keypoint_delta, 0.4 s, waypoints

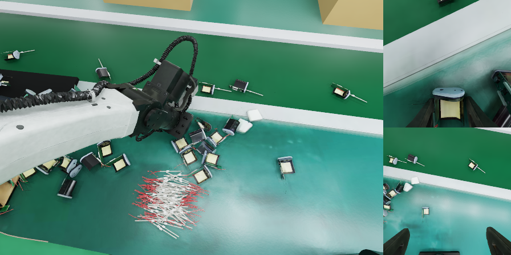R 350 199 173, -2 88 47, 100 0 5, 94. L -36 495 261, 23 90 37, 85 0 -53, 41. Camera 509, 0 90 44, 100 0 0

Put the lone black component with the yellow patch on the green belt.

R500500500 L498463516496501502506501496
